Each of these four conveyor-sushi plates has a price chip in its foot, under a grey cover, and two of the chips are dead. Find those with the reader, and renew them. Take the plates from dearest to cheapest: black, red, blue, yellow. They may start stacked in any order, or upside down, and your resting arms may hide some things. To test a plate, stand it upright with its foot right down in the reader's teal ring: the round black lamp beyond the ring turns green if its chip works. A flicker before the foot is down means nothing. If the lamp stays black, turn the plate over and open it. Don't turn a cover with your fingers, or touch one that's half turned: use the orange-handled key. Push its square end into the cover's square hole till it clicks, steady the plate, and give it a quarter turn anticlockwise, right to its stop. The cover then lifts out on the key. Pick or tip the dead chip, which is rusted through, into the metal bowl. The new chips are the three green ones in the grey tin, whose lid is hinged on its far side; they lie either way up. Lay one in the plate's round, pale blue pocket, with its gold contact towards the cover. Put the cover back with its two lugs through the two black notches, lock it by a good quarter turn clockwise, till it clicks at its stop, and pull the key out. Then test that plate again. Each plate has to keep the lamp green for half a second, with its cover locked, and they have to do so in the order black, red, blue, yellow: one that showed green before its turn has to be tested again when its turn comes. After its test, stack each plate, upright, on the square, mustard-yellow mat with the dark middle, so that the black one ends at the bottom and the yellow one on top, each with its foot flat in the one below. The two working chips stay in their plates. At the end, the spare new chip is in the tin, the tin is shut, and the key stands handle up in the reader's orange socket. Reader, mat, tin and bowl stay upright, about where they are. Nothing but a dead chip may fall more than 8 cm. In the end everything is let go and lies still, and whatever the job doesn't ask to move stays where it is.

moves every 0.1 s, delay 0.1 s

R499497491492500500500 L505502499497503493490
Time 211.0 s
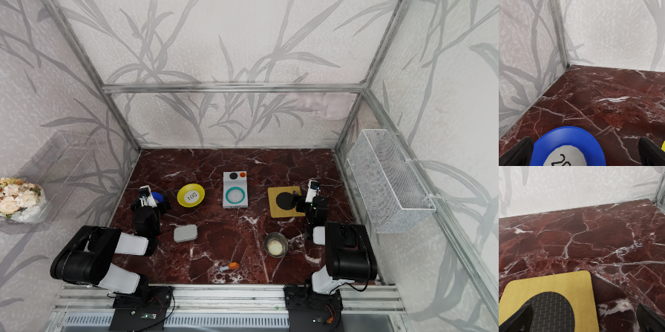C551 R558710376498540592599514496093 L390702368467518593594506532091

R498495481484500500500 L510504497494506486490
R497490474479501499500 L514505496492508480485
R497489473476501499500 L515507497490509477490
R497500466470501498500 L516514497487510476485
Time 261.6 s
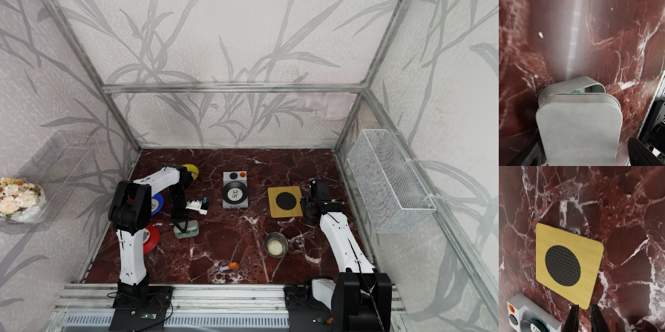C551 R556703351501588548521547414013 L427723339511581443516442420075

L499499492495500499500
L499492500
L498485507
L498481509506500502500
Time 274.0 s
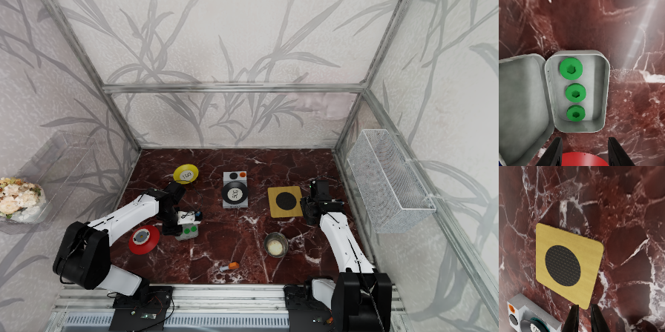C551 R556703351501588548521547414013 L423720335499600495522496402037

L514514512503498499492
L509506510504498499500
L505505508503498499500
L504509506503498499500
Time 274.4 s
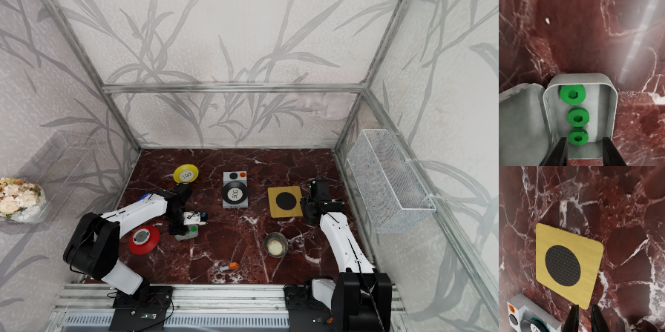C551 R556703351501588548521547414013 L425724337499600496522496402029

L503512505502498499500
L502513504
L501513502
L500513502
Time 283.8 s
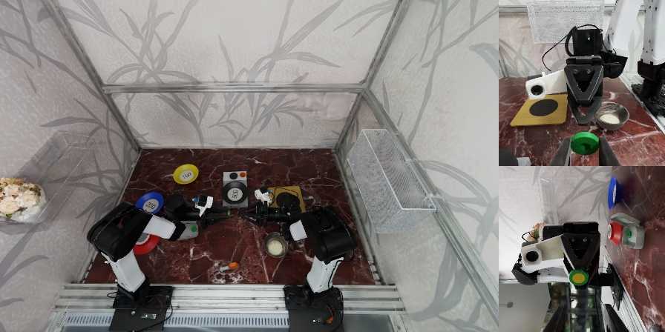C551 R488692341400501502501600496035 L478692341600500497497498400023

R494500500
R489499499
R490499499
R491499502
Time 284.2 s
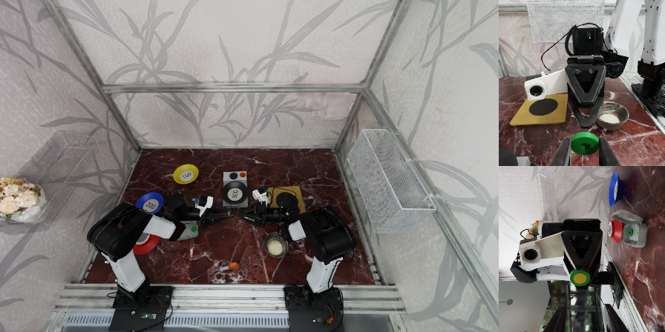C551 R485691339400501498501600496035 L478692341600501497497498400023

R492498504499503500500
R491497504499503500500
R494498504499503500500
R495499505499504500500
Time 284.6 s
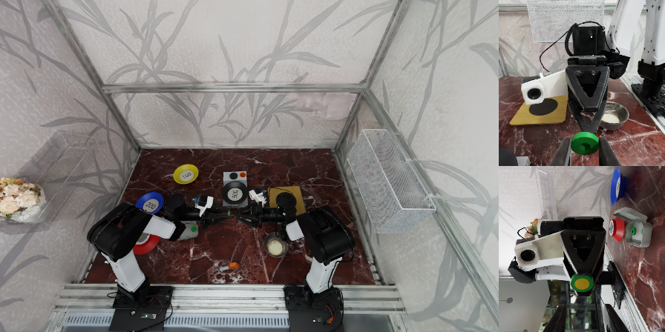C551 R483691339400501498501600497035 L478692341600501497497498400023

R494498505499504500500
R492498504499503500500
R492497504499503500500
R495498505499503500500
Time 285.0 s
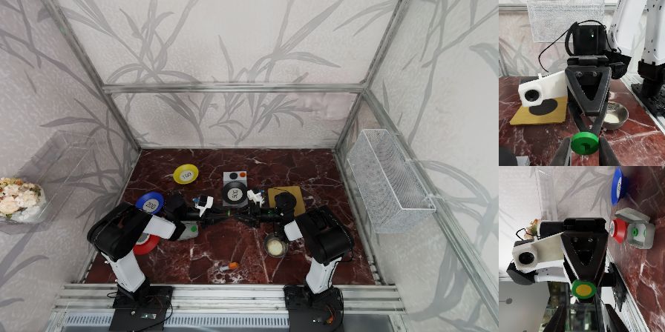C551 R481690339400501498501600497035 L478692341600501497497498400023

R498499505498503500500
R500500505498503500500
R500500504498503500500
R500500504498503500500
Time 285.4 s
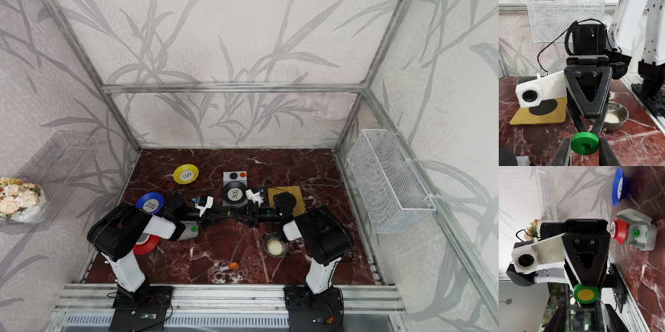C551 R480690339400501499501600497035 L478692341600501497497498400023

R500500504498503500500
R501500503
hold
hold
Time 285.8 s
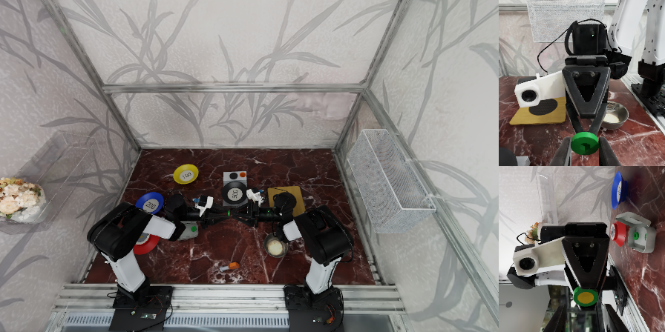C551 R480690340400501501501600496035 L478692341600501497497498400023

hold
hold
hold
R498500499
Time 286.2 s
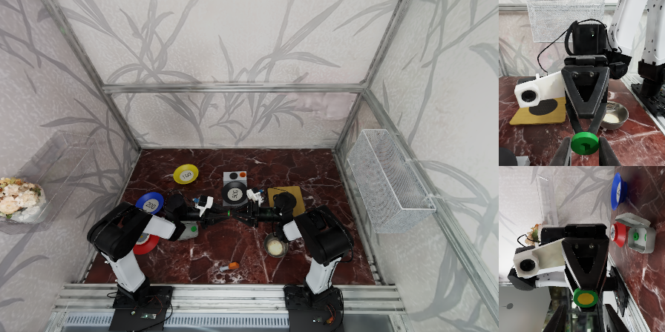C551 R480690340400501502501600495035 L478692341600501497497498400023

R495500500
R493501500
R491501501
R491501502
R491499503
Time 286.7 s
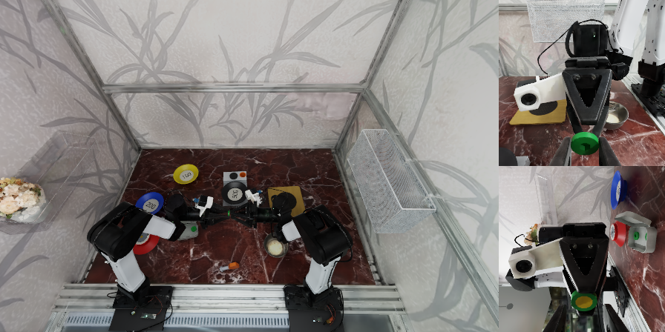C551 R478691340400501501501600495035 L478692341600501497497498400023

R493499503
R496500503
R498500503
R498500502
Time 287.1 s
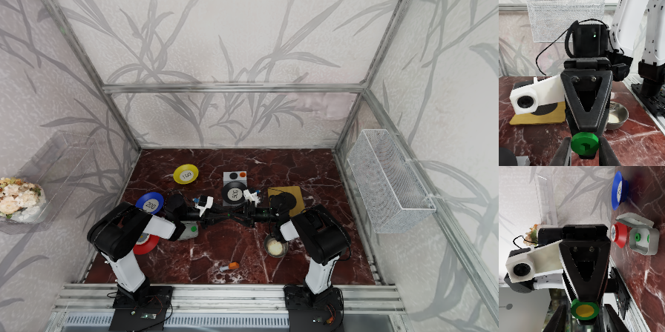C551 R477691340400501501501600495035 L478692341600501497497498400023

R498500502
R498500502
R498500502500500499495
R499500501500500499495
R500500500501500500492
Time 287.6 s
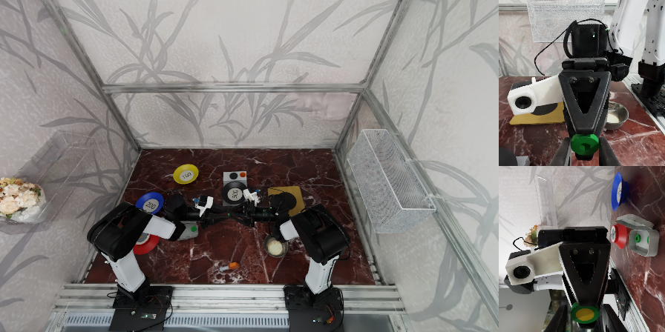C551 R476691341400502502502600494031 L478692341600501497497498400023

R500499499502500500492
R500498499502500500492
R500498499502500500492
R500498499502500500492
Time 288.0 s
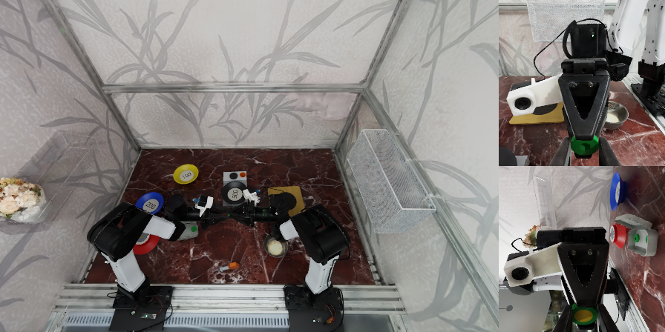C551 R476691341400502502502600494023 L478693341600501497497498400023

R500498499501500500492
R500499499501500500495
R500499499501500500506
hold
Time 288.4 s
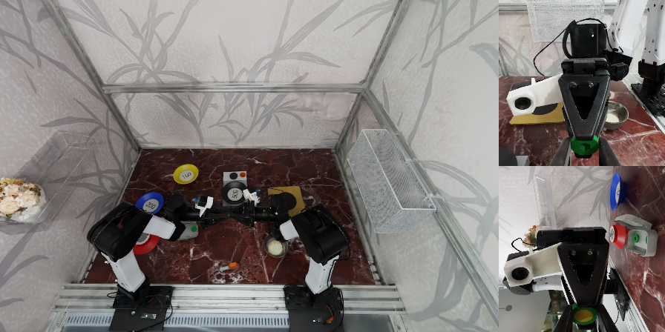C551 R476691341400502502502600495023 L478693341600501497497498400023

hold
hold
hold
hold
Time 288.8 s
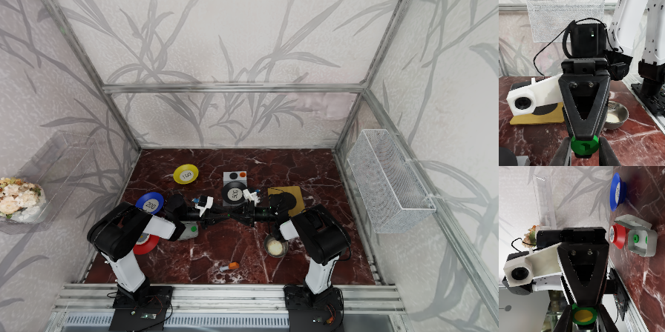C551 R476691341400502502502600495023 L478693341600501497497498400023

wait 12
L500500500500500499515
L500500500499500499515
L500500500500500500510
R502500501
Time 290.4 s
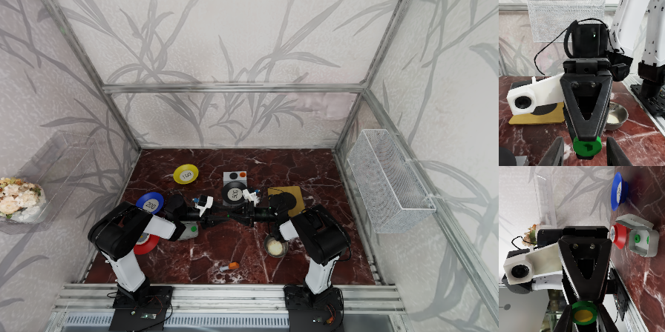C551 R476691340400502502502600496023 L478693341600500497497496400037

R502501502
R502501501
R502501502
R501501502
hold
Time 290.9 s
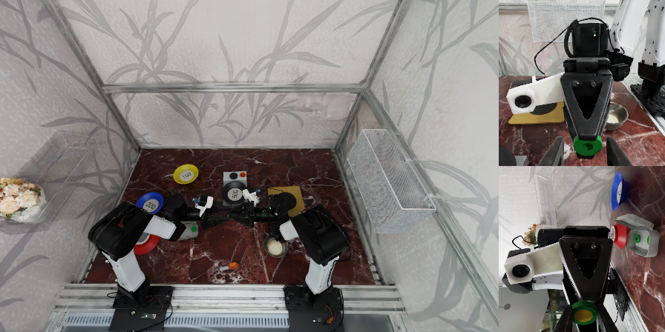C551 R476691340400502502502600496023 L478693341600501497497497400037

hold
hold
hold
L500498500
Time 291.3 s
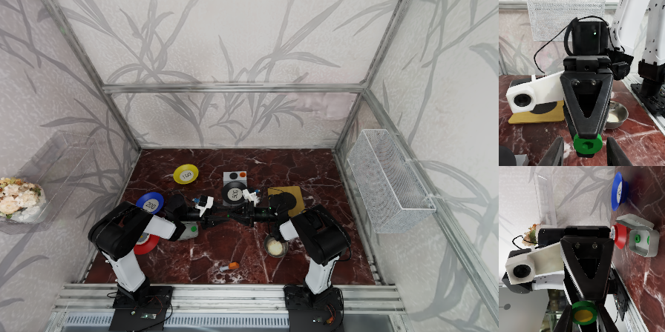C551 R476691340400502502502600496023 L478693341600501497497497400037

L500498500
L490498500
L479498500
L471499499
L468501497
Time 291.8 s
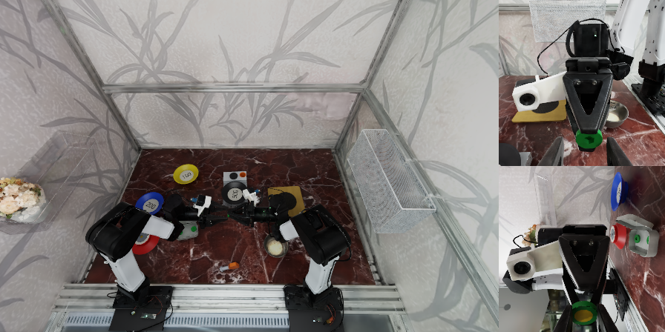C551 R476691340400502502502600496023 L472692342600501500500497400037

L470501496496496501500
L471500497492490503500
R493506497496501494500 L471499499489485505500
R486512493492503487500 L471502504486481506500
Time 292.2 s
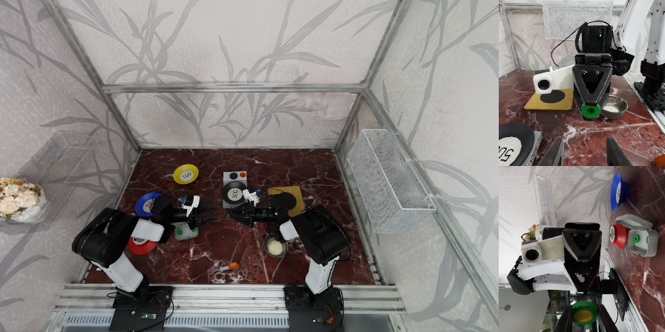C551 R476692340400505502505600492023 L463689342599503510510494401037

R481516489490505481500 L471509508483478507500
R478519488490506477500 L470516509480477508500
R480527490488507475500 L470518509479477508500
R483534492486508472500 L470518508478477508500
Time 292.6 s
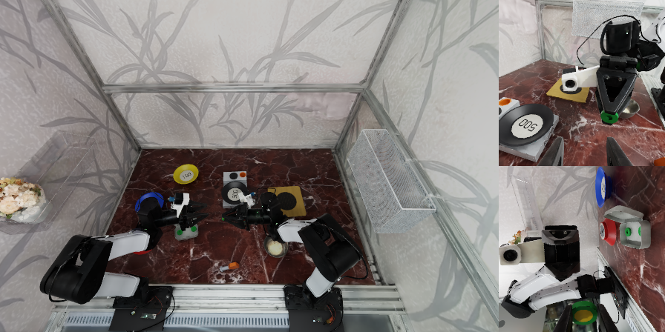C551 R469693337402520503519597485023 L455688344595509529530486406037

R485536491489506470500 L468520508477477509500
R485534489494503469500 L466521507477477510500
R487530488498500469500 L464521507477477511500
R489530487499499469500 L464518508478478512500
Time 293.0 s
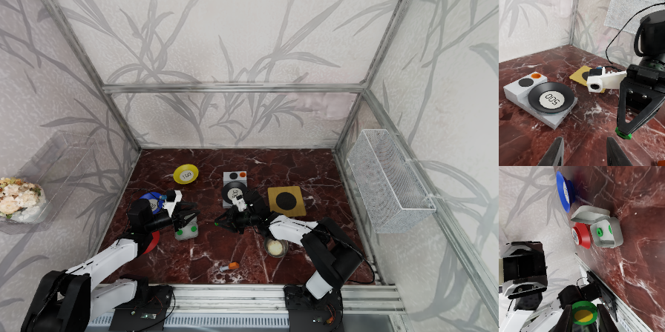C551 R463699334411545504543587475023 L445689345585523548552475419037

R491533487499498468500 L464514509480478512500
R492538486498497466500 L464514507480478512500
R493539485498497466500 L463514505480478513500
R494538484498497466500 L462512505480478513500
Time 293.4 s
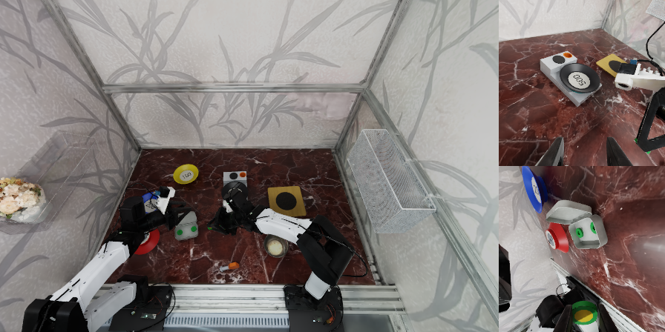C551 R456704331425567501565573476023 L434691348569540560572470437037

R497535484500495467500 L461510505481478513500
R500532485502492467500 L461510505482479513500
R503529487503490468500 L462510503482480514500
R504527487504489468500 L463509503482480515500
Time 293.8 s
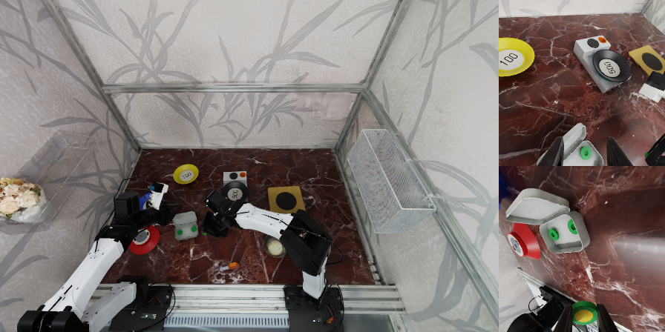C551 R451710329446584498583553482023 L424691350550558565586473457037

R505527486504488468500 L464509503481481516500
R506527485504487468500 L463510503481481516500
R508526485503487469500 L465509502482482515500
R511524486503489471500 L468509500484483513500
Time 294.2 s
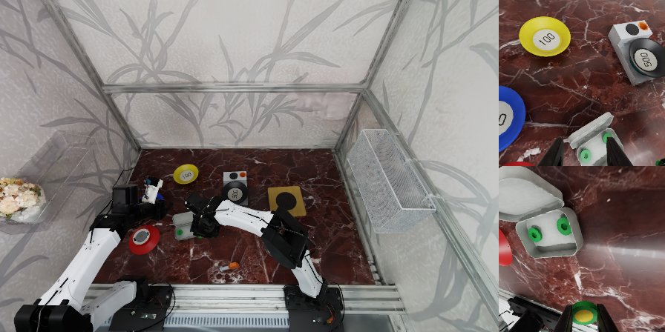C551 R446715327470595497595530494023 L412692351526575560596484478037

R514521487503490474500 L472507499486485511500
R516517489502493479500 L480506499490489508500
R515515490501493482500 L484504500492491506500
R512514492501494484500 L486504501493492505500
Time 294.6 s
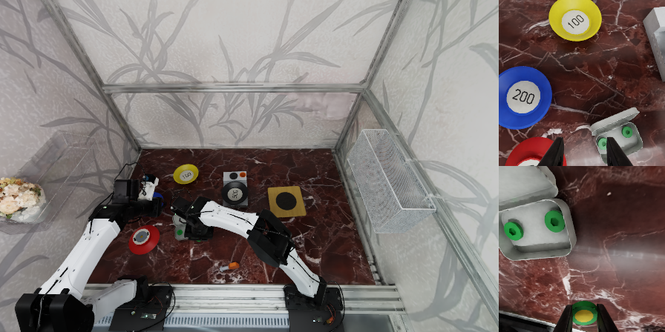C551 R447717325483598497599517500023 L407693351514582556599491488037

R509515492501494484500 L487502502493492505500
R508515490501493484500 L487501503494493505500
R508515489501493484500 L487501503494493505500
R509514489501493484500 L488501503494493504500
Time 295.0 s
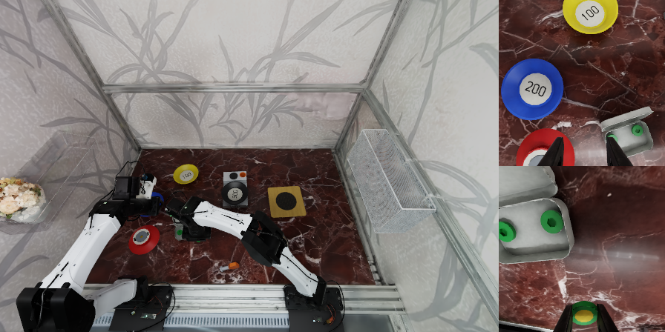C551 R445718325490600498599510504023 L404693351507585552600496493037

R511513491501495486500 L491501503495494503500
R512512492501496489500 L494502502497495501500
R513511493500497490500 L496502501498496500500
R511510494500497492500 L497501502498497500500
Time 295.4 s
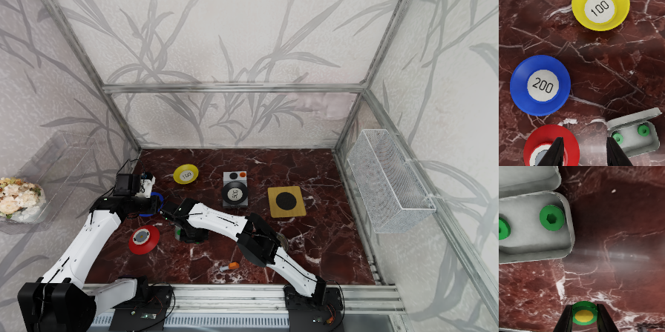C551 R445719324496600499600504506023 L402693351503587550600498496037

R510510494500497492500 L498501502
R509510494500497493500 L498501502
R507509495500497494500 L499501503
R505506496500498496500 L499500502
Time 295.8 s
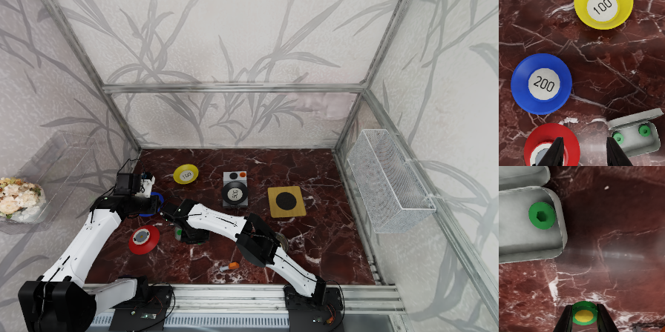C551 R447720323500600499600500508023 L402693351503587549600498498037

R503502498
hold
hold
hold
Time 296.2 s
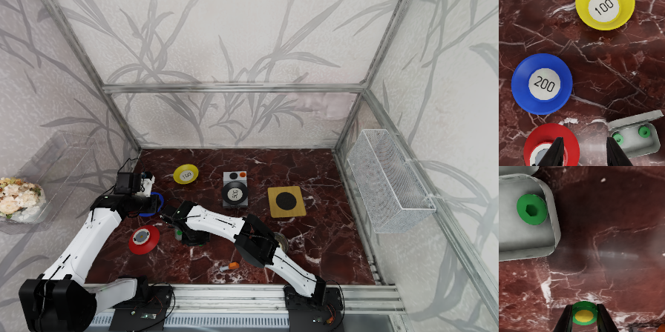C551 R448721323502600499600498509023 L402693352502587549600498499037

hold
R499507500
R499515500
R499520500
R500524500
R498520501
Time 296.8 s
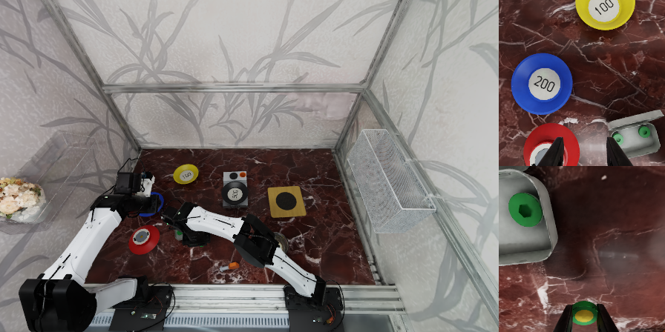C551 R448725323503600499600497509023 L402693352502587549600498499037

R498516501
R498513501
R499512500
R500511500
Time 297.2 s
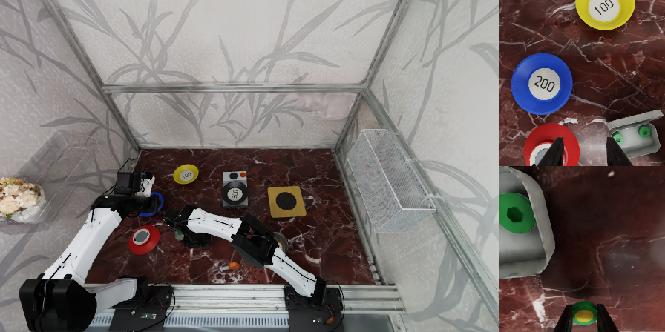C551 R448728323502600499600498509023 L402693352502587549600498499037

R500508500
R500507500
R501506500
R501507500499500500514
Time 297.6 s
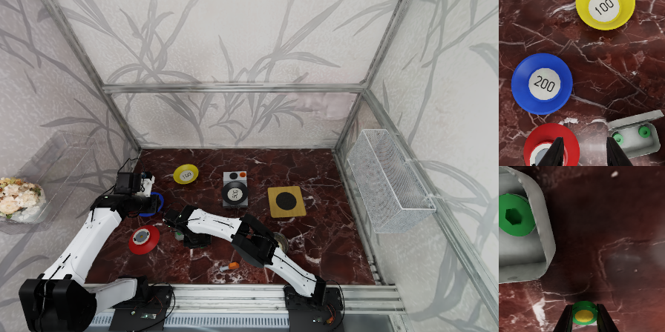C551 R448728323502600499600498509023 L402693352502587549600498499037

R501506500499500500513
R501505499499500499508
R501504500
R500502500
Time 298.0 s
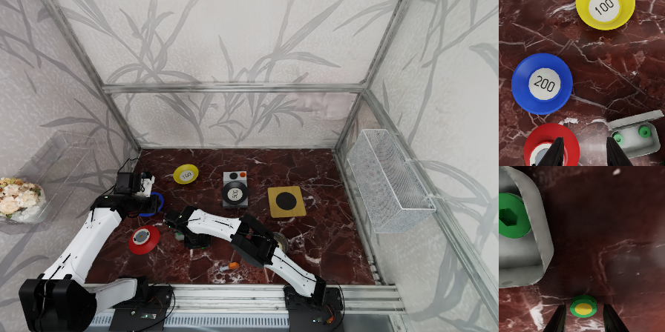C551 R448730323503600499600498509035 L402693352502587549600498499037

hold
hold
hold
R499498500
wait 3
R500493500
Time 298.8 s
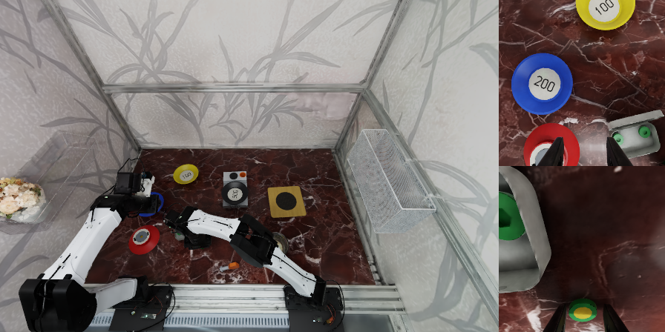C551 R448730323503600499600497509035 L402693352502587549600498499037

R500489500
R501482499
R501476499
R502472499
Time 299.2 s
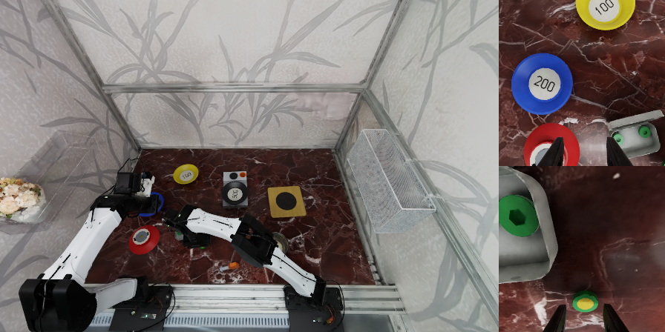C551 R447727323502600499600498509035 L402693352502587549600498499037

R503469498
R518476500501505501500
R533483502502509502500
R544485504503513504500 L508502495499504500500
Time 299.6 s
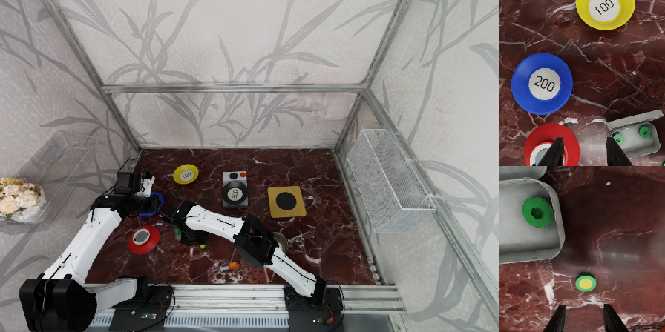C551 R452723321505600497600495508035 L402693352502587549600498499037

R539477514506516510500 L516504491497507501500
R533474519508517514500 L522506487495510502500
R520479516508514512500 L519506487495509502500
R521483515508514511500 L520507484494510502500
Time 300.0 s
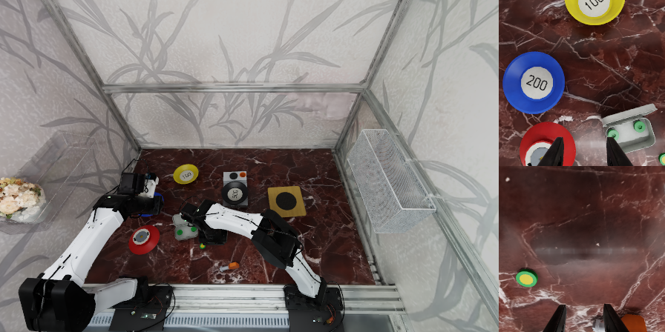C551 R467718323501600499600499494035 L407694350505589546600498492037

R526486514508514510500 L523508482493512503500
R536486514508516509500 L530509479493515503500
R529484515508514509500 L524508482494512503500
R528483516509514509500 L522509482493511503500
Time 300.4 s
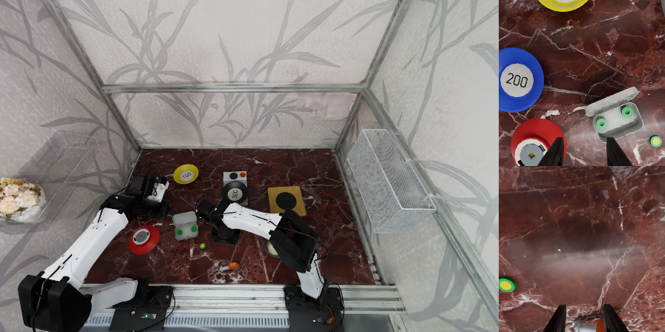C551 R478717325496600502598504481035 L415696345509591540598499479037

R530486515509515509500 L523510480492512503500
R539487515509516507500 L527511478491514503500
R532487515509514506500 L522509482493511503500
R531486515510514506500 L521508482493511503500
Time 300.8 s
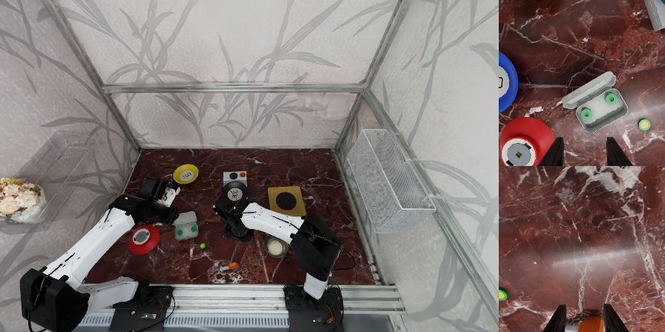C551 R489714328492599508594510469035 L422698340512594532594500467037

R533488514510515506500 L523507482493512504500
R542489514510516506500 L527508480492513504500
R534489514509514505500 L521507483494511504500
R533488514510514505500 L520508482494510504500
